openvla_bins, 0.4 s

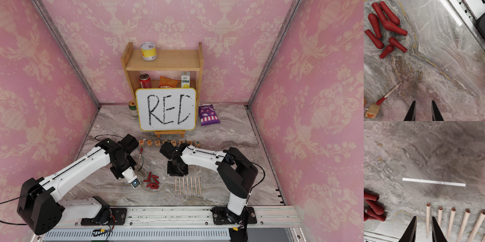R -33 282 838, -15 63 76, 99 8 13, 20. L -263 257 778, 0 63 77, -73 53 -43, 21. Camera 874, -1 -63 -78

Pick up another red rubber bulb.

169 146 118 127 142 113 57 172 141 141 128 128 129 47
